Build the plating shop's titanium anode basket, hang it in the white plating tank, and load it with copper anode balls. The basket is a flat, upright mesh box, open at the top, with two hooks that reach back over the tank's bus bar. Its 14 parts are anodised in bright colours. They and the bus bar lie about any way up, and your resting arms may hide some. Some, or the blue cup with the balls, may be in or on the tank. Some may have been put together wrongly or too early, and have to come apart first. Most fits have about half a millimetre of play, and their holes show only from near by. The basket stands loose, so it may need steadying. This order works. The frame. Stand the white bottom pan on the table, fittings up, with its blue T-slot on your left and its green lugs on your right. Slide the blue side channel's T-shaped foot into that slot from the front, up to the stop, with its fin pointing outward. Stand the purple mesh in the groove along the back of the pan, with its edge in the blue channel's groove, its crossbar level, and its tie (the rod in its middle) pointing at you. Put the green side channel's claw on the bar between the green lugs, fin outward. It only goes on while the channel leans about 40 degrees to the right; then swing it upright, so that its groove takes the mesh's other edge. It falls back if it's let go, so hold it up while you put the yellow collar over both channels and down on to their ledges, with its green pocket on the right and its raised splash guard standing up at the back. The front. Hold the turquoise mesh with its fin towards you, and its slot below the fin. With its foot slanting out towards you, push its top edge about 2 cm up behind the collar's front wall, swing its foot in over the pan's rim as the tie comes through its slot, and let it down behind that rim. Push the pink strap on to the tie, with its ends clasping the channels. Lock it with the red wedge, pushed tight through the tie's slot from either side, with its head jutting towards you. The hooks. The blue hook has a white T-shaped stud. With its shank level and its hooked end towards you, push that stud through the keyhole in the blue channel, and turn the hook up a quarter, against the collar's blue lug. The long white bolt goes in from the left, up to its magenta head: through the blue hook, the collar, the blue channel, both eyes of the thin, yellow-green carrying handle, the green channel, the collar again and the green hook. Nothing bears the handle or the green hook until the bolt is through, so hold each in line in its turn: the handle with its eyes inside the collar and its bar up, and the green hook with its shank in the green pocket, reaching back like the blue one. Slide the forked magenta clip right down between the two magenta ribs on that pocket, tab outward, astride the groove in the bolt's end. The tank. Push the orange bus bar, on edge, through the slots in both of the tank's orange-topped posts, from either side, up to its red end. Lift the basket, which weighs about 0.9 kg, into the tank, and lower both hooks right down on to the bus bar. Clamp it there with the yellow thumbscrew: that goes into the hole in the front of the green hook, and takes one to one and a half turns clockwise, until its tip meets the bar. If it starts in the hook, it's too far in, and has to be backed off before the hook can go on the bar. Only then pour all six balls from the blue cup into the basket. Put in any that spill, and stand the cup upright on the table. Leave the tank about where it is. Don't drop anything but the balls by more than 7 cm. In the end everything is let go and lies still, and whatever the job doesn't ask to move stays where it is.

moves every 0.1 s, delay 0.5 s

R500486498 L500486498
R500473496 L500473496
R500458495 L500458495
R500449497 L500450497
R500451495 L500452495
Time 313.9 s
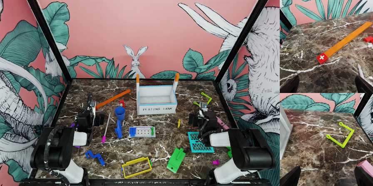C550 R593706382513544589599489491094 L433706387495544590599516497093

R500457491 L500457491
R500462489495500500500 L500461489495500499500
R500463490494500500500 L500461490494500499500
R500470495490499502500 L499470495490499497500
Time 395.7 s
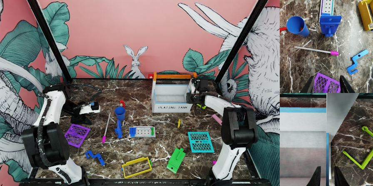C550 R584702409501579562600500500018 L441683357551586504508500400041

R501496504
R501496504
R501496504
R501496504
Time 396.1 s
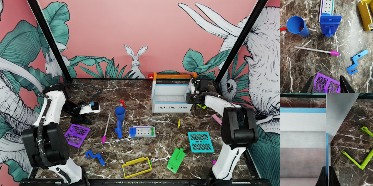C550 R584702409501579562600499500004 L441683357551586504508500400041

R500496504
R500497503
R500496503
R500497503
R500497503
R491497502
R483497501
R475497501501499500497
R468497500
R462497499
R460497497501496500497
R459497496501495500497
R457497496501494500497
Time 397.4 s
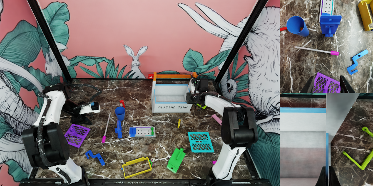C550 R584702409501579562600499500004 L441683357551586504508500400041

R458497496501493500497
R460497496501492500497
R463497496501492499497
R469497496501492499497
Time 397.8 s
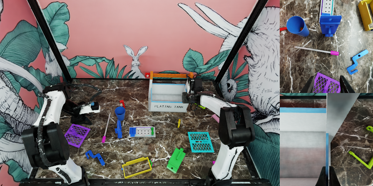C550 R578702409503578562600499496004 L441683357551586504508500400041

R471497496501492499497
R471497496501492499497
R470497496501491499497
R469496496501491499497
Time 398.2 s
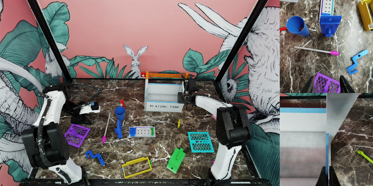C550 R571702409503578562600500496004 L441683357551586504508500400041

R469497496501491499497
R469497496501491499497
R472497496501491499497
R475497496501491499497
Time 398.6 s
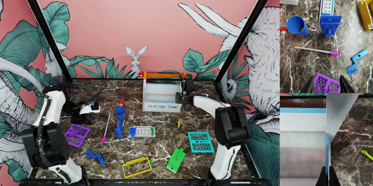C550 R568702409503578562600500496004 L441683357551586504508500400041

R477497496501491499497
R478497496501491499497
R478497496501491499497
R478497496501491499497
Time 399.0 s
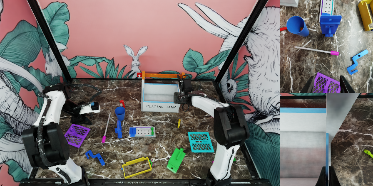C550 R566702409503578562600500496004 L441683357551586504508500400041

R478497496501491499497
R478497496501491499497
R474497494501489499497
R471497493501487499497
R468497492501485499497
R466497491501484499497
R464497489501482499497
R462497488501481499497
R462497488501480499497
R464497488501481499497
R467497489501482499497
R469497489501483499497
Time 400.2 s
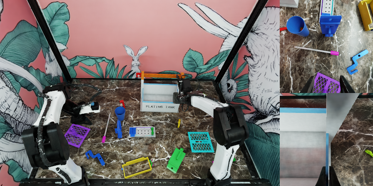C550 R565702409503578562600500496004 L441683357551586504508500400041

R470497489501483499497
R471497489501484499497
R471497489501484499497
R473497490501485499497
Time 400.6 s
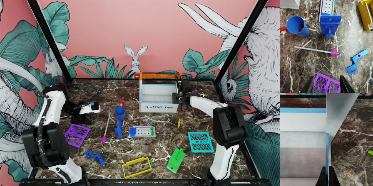C550 R563702409501578562600500499004 L441683357551586504508500400041

R477498491500486499497
R483498492500489499497
R490497494500492499497
R495497495500494499497
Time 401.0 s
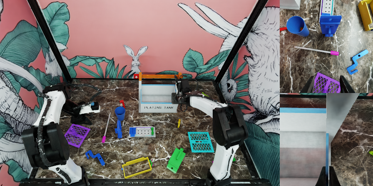C550 R561702408500578562600500501004 L441683357551586504508500400041

R497498496500495499497
R497498496500495499497
R501498497500497499497
R505498498500500499497
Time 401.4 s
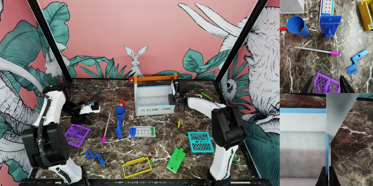C550 R556702407495578562600500509004 L441683357551586504508500400041

R509498499500503499497
R513499499500505499497
R514499500500506499497
R517499500500507500497
R520499501500509500497
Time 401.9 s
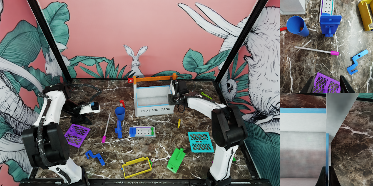C550 R555702407493578562599500511004 L441683357551586504508500400041

R521499501500510500497
R521499501500510500497
R521499501500510500497
R521499501500510500497
R521499501500510500497
R521499501500510500497
R521499501500510500497
R521499501500510500497
R521499501500510500497
R521499501500510500497
R521499501500510500497
R521499501500510500497
R521499501500510500497
R521499501500510500497
R521499501500510500497
R521499501500510500497
R521499501500510500497
R521499501500510500497
R522499501500510500497
R522499501500510500497
R522499501500510500497
R521499501500510500497
R521499501500510500497
R522499501500510500497
R521499501500510500497
R521499501500510500497
R522499501500510500497
R522499501500510500497
R522499501500510500497
R522499501500510500497
R522499501500510500497
R522499501500509500497
R522499501500510500497
R522499501500510500497
R522499501500510500497
R522499501500509500497
R522499501500510500497
R522499501500510500497
R522499501500510500497
R522499501500510500497
R522499501500510500497
R522499501500510500497
R523499501500510500497
R523499501500510500497
R523499501500510500497
R523499501500510500497
R523499501500510500497
R523499501500510500497
R523499501500510500497
R523499501500510500497
R523499501499510500497
R523499501499510500497
R523499501499510500497
R523499501500510500497
R523499501500510500497
R523499501499510500497
R523499501499510500497
R524499501499510500497
R524499501500510500497
R524499501500509500497
R524499501499509500497
R524499501499510500497
R523499501499510500497
R521499501500509500497
R520499501500509500497
R519499501499509500497
R519499502500509500497
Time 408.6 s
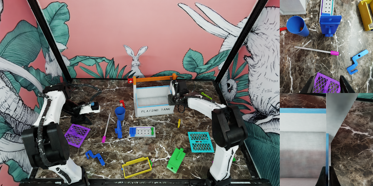C550 R555702407493578562599500512004 L441683357551586504508500400041

R518499502500509500497
R518500502499508500497
R517499502499508500497
R517499502500508500497
R515499502500508500497
R514499502500508500497
R514499502500508500497
R514499502500508500497
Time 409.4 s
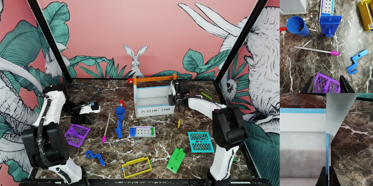C550 R556702406493578562599500512004 L441683357551586504508500400041

R513499501500507500497
R511499501500507500497
R509500501500507500497
R508499501500506500497
R507499501500506500497
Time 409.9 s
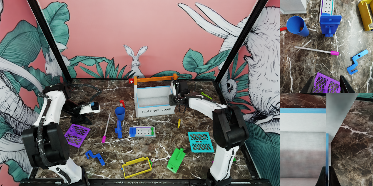C550 R557702406493578562599500512004 L441683357551586504508500400041

R506499501500506500497
R506499501500505500497
R505499501500504500497
R503499502
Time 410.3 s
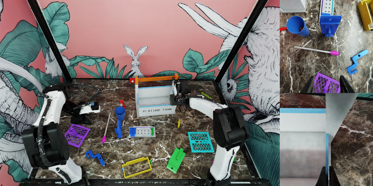C550 R558702407494578562599500510004 L441683357551586504508500400041

R501499502
hold
R499499502
R499499502
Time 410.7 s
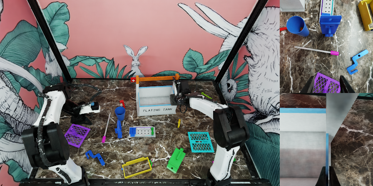C550 R559702406496578562600500507004 L441683357551586504508500400041

R499499502
R499499502500500500537
R499499502500500500537
R496500501500496499525
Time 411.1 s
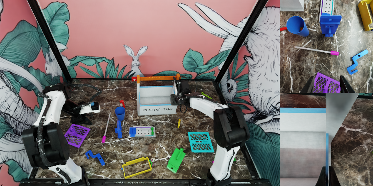C550 R560702406497578562600500505004 L441683357551586504508500400041

R483503497499490498500
R483503497499490498500
R486503497499491498500
R487503497499492499500
R489504497499493499500
R492504498499495500500
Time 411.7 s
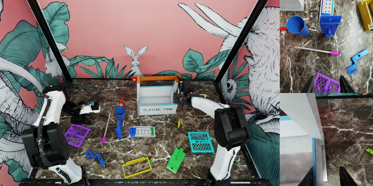C550 R564701408501578563600502496040 L441683357551586504508500400041

R495504498499497501500
R497503499
R499503499
R500503499
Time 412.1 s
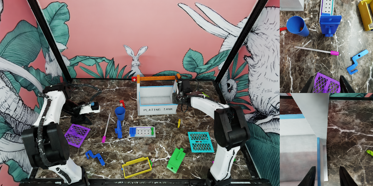C550 R562700408500578563600499500040 L441683357551586504508500400041

R500503499
R501503499
R501503499
R501504499
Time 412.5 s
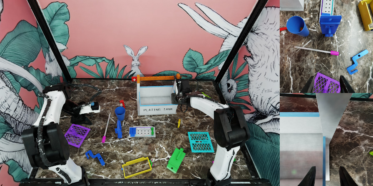C550 R561700407498578563600499504040 L441683357551586504508500400041

R501504498
R501503499
R501503498
R501504498
R501504498
R501503499
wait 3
R501495495
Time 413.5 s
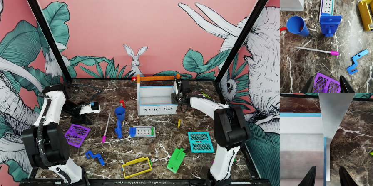C550 R561701407497578563600500504040 L441683357551586504508500400041

R501489491
R501482486
R500474483
R498469482500499499500
R497469483499498498500
R494473485498496497500
R492472489497495496500
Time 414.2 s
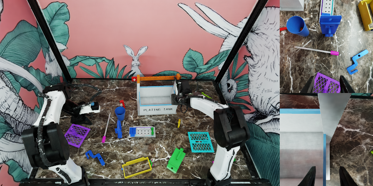C550 R561702406498578562600500504040 L441683357551586504508500400041

R488467492497492495500
R486462493497490494500
R481465489495486492500
R477470484493483490500
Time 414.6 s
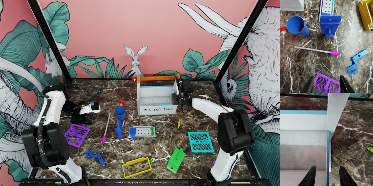C550 R559696402496579562600500506040 L441683357551586504508500400041

R472484479490479489500
R471498477487477487500
R471512475485476486513
R471517475485476486513
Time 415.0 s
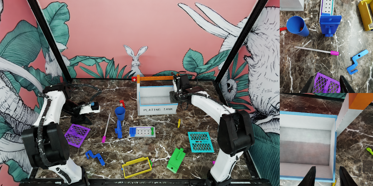C550 R555688401495580559599497513040 L441683357551586504508500400041

R472516473486475487517
R472512474488475488510
R473510473489475489515
R473509473489475489510
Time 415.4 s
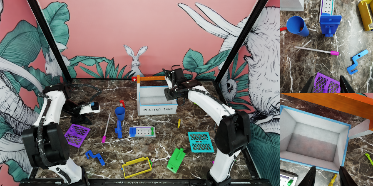C550 R545680399490583555594490531043 L441683357551586504508500400041

R474510471488475489515
R475510470488474489510
R477511468488474489512
R478510466487474489507
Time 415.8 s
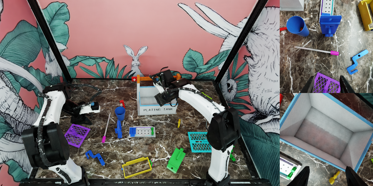C550 R534685393489590542583485554064 L441683357551586504508500400041

R479510465487474489500
R481510464487474489500
R483513462487474489500
R485515461487474489500
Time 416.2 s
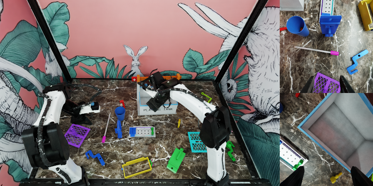C550 R524687387488594533566483573083 L441683357551586504508500400041

R486523462487475489500
R489528465488478490500
R492529470489481491500
R499520479491487494500
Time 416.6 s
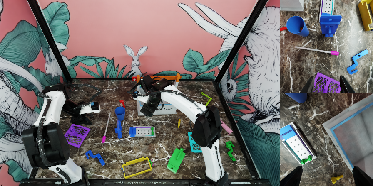C550 R515690380489597522545485588088 L441683357551586504508500400041

R503520481491489494500
R504521482492491494500
R502522481492491494500
R501522481492491495500
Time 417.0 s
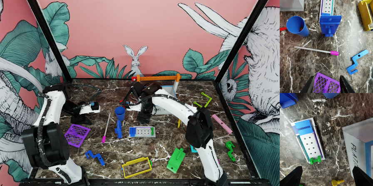C550 R508696372493599513523489597088 L441683357551586504508500400041

R501519483493492495500
R502516485494493496500
R503515486494494496500
R504515485493494496500
